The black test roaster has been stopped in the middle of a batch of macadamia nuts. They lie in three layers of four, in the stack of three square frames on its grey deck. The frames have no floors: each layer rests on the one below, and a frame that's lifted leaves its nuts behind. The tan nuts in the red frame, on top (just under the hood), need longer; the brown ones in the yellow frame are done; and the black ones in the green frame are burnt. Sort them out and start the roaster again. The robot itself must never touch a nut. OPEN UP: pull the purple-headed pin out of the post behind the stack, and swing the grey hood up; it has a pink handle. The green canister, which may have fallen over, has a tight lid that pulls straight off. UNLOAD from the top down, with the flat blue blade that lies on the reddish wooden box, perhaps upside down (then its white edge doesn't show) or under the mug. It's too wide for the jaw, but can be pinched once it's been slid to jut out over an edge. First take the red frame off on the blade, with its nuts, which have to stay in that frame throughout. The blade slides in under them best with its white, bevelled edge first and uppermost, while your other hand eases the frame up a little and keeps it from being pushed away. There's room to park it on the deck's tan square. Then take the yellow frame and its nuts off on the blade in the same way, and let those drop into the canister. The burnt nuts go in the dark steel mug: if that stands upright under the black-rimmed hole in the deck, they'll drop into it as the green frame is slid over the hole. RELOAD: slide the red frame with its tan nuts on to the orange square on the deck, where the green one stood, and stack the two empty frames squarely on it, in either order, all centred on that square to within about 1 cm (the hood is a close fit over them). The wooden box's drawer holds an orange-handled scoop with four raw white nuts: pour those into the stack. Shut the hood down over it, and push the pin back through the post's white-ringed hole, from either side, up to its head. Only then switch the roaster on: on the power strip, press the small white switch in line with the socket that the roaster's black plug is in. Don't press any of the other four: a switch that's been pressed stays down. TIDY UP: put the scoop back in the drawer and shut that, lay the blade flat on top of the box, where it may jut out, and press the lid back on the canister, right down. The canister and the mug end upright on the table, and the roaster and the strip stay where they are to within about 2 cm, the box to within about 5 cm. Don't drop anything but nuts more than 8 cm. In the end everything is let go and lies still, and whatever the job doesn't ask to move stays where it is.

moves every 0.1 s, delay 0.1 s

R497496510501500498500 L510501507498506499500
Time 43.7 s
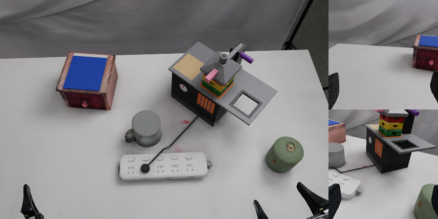C559 R560664292469523592593490534100 L412660292473514595596502527100

R494492521502500495500 L520503514497512499500
R494488533504500492500 L527502518496516499500
R495485540506500489500 L529501519497517499500
R496483539507500488500 L527500516498515498500
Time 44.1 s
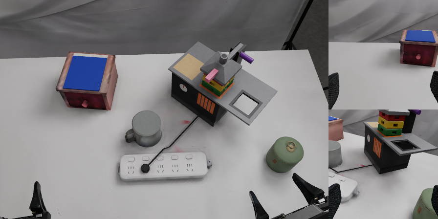C559 R559664300471526592593484534100 L419662296488520597599502512100

R496481541508499488460 L528499515498514498500
R496483543508498488460 L530499515498515498500
R497485542507498488460 L530498514498514498500
R496486542507496489461 L532496514499514498500
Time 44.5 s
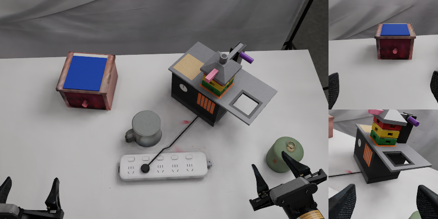C559 R557660313474524593590471533054 L429664301505525597600502494100

R496487543507495488474 L535496514499515498500
R496488541506494490490 L534496514499514498500
R496489542506493490500 L537496513499514497500
R497490543505492490500 L540496514499514497500
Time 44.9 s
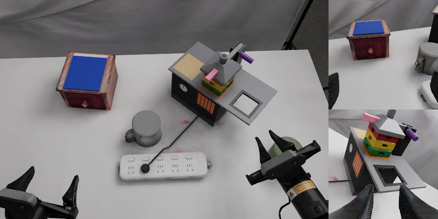C559 R556657327472523593584458535029 L440665305522529593597501477100

R497490541505492491500 L539496513499514497500
R499491540505491492500 L540496512500513497500
R500491540505491492500 L542497512500513497500
R501491540504491492500 L544498511500514498500
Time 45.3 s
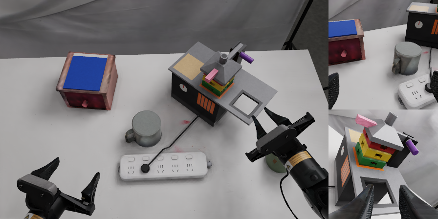C559 R556655341466523591575448540029 L453666308538531587592498461100

R502491540504490492500 L544498511500513498500
R504492540504490491500 L546499510500512498500
R504493539503490491500 L546499509500512498500
R505494538503489491500 L545500509501511498500
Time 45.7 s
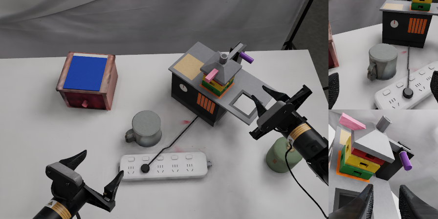C559 R558653355460523589565439545029 L467668311550533580585497448100

R506494538503489492500 L545502509501510498500
R506495536503489492500 L545501508501510498500
R504496530502490493500 L545502508502509498500
R503498525502491494500 L545503507501509498500
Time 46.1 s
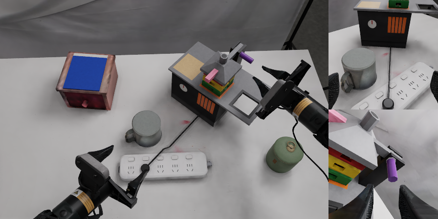C559 R559651366453524585555432549029 L480670314558534574579497439100

R502499522501492495500 L545504507502508498500
R501500514500494497500 L545504507502508497500
R501501506500497499500 L545505506502508497500
R500501502 L544505505502507497500
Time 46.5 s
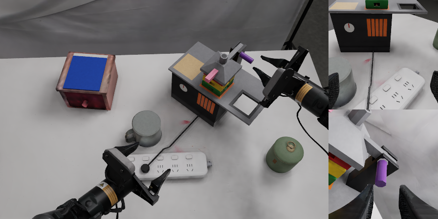C559 R560651373448525582546428552029 L495674316566533568572496431100

L545506504502507497500
L545507504502507497500
L544507504502507497500
L544508503502507497500
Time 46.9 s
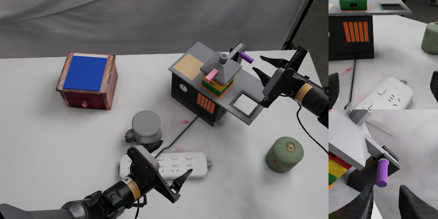C559 R560651373447525581546428552029 L509677318571531563567497426100

L545508502502507496500
L545509501502507496500
L545509501502507496500
L545509500502506496500
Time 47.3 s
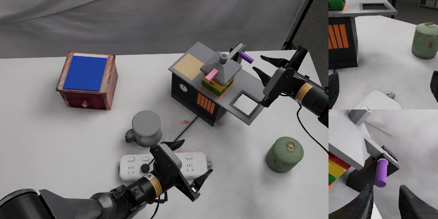C559 R560651373447525581546428552029 L523682320576529558561496421100

L544509500502506496500
L545510500502507496500
L544510501503507496500
L544510499503507496500
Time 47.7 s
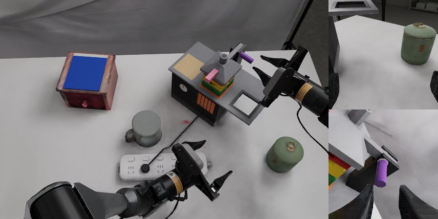C559 R560651373447525581546428552029 L537686321581526553556497417100

L544511499503506496500
L544511499503506495500
L543512499502507496500
L541512499502507496500
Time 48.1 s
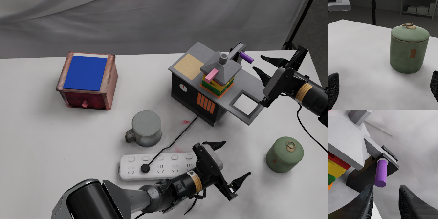C559 R560651373447525581546428552029 L551691322585521548550498413100

L538511499502506496500
L533511498502505497500
L528509498502505498500
L520506498501504499500
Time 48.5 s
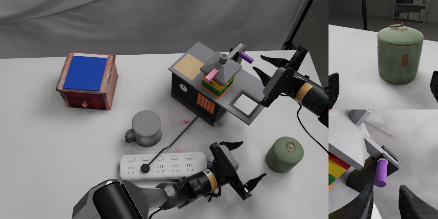C559 R560651373447525581546428552029 L562695323588517544545499411100

L517505498501503499500
L515504498501502498500
L514504498
L512503497501502499500
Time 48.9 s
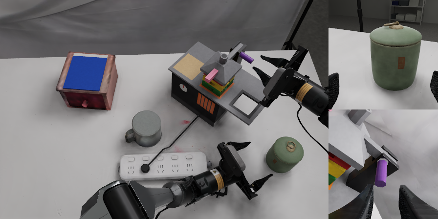C559 R560651373447525581546428552029 L566697324589515542543499410100

L511502498
L511502498501503499500
L512503498501503499500
L510502497
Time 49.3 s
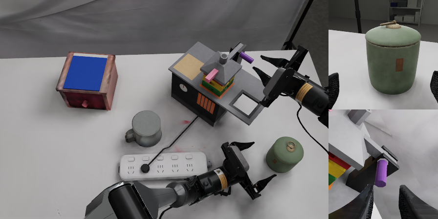C559 R560651373447525581546428552029 L569698324590514541541500409100

L506501498
L504500498
L503500497
L503500497
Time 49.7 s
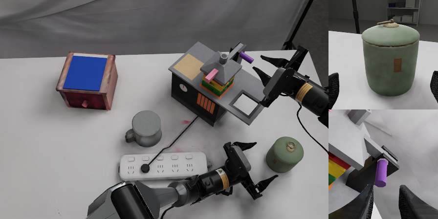C559 R560651373447525581546428552029 L570699324590514540541501409100

L503500497
L503500498
L502500499
hold
hold
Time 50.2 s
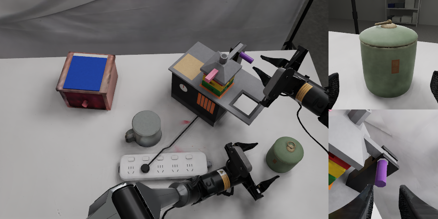C559 R560651373447525581546428552029 L571699324591514540540500408100

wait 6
R496501502 L507500502
R493502505 L514501505
R492502507 L520502507
R491502508 L522503507
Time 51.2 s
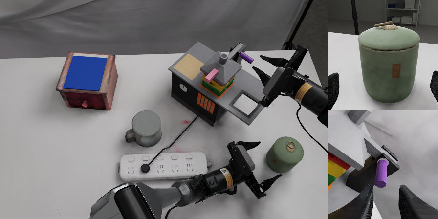C559 R559651374447525581546429552029 L574699325591513540540500408100

R491502508 L523503507
R492503508499502500500 L523503507500500500500
R492503508 L522503507
R492503508 L521503507
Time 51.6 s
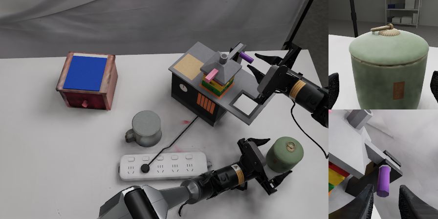C559 R556652376447525581547429553029 L582700328591513540540500408100

R492502508 L513503505
R492502508 L506502502
R495502506
R497501504
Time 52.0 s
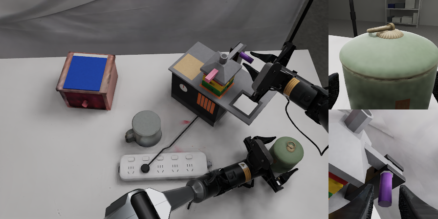C559 R554653378447525581547429553029 L585701330591514540540500408100

R499501503
R499500502
R499500502500501499471 L500499500500500499460
R499501501500501500471 L500499500500500499460
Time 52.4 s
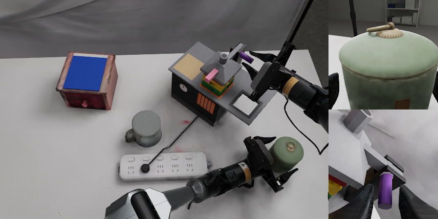C559 R554653378447525581547429553021 L586701330591514540540500408092

R499501501500501500486 L500499500500500500460
R499501501500501500487 L500499500500500500460
R499501501500501500487 L500499500500500500460
R499500501500501500487 L500499500500500500460
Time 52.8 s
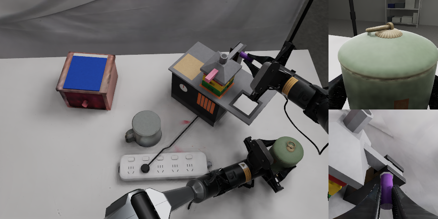C559 R554653379448525581547429552013 L586701330591513540540500408081

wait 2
R508500493
R516500485
R523502479498502503490
R525504475497502504490
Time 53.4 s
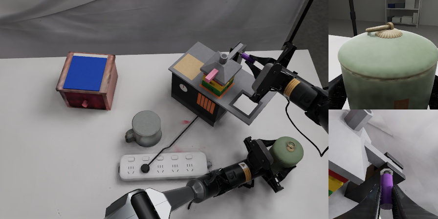C559 R557653376448525582548430552013 L586701330591513540540500408081

R520508480493504509490
R515512485490506513490
R510513489488507516490
R507511490488507517490
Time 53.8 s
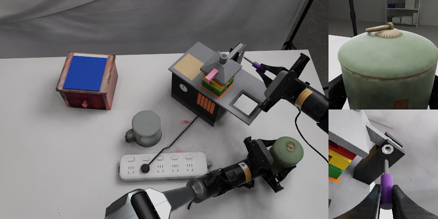C559 R563657371451528582558441555013 L586701330591513540540500408081

R507510492488508518490
R507510492487509519490
R508511493487509519490
R509513493487510518490
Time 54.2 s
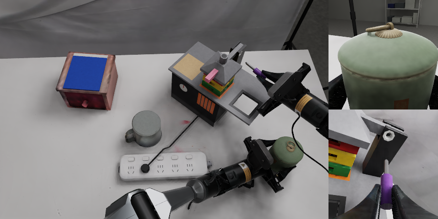C559 R563661370452531582571459557013 L586701330591513540540500408081

R510513493487510518490
R509514493486510518490
R509515493487509517490
R508515493489507515490
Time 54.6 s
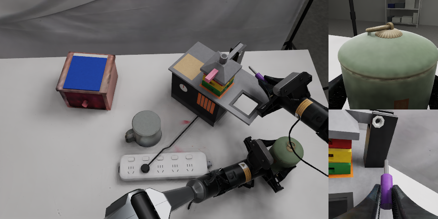C559 R565665368455534582584484553013 L586701330591513540540500408081

R507515494491506512490
R505512495494504508490
R503510496496503505490
R502510497497502504490
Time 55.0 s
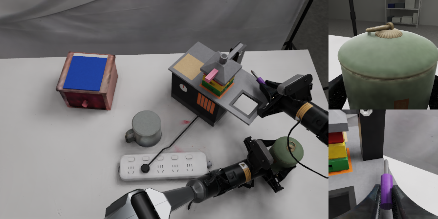C559 R567668367456536582587496549013 L586701330591513540540500408081

R502511497498501503490
R502512496498501503490
R501510496
R501505496
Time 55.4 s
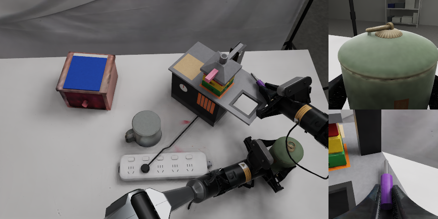C559 R567671367457538582588499547013 L586701330591514540540500408081

R501502497
R500501497
R500501497
R500501497
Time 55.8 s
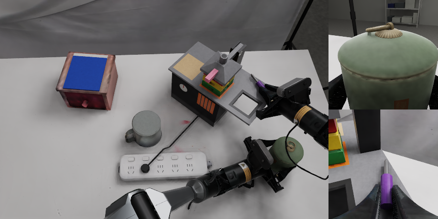C559 R567672367457538582588499547013 L586701330591514540540500408081

R500501497
hold
hold
hold
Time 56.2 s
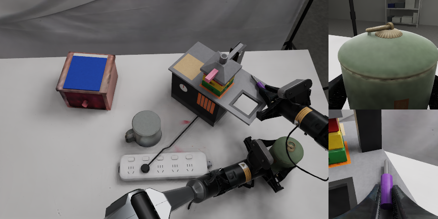C559 R567672366456537582588500548013 L586701330591514540540500408081

hold
R500500500500500500514
R500500500500500500513
R500500500500500500510
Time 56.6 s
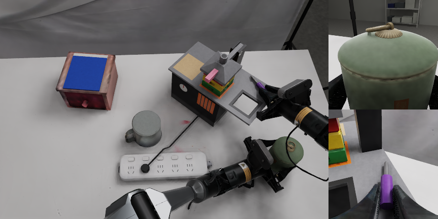C559 R567672366456537582588500548019 L586701330591514540540500408081

hold
hold
hold
R503491495
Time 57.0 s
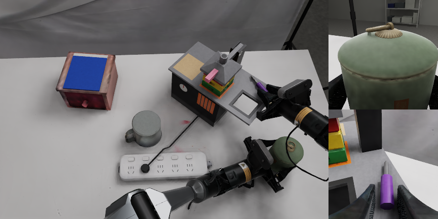C559 R567672366456537582588500548025 L586701330591514540540500408081

R506481490
R504473484504505499500
R501470481508509497500
R504477481509514494500
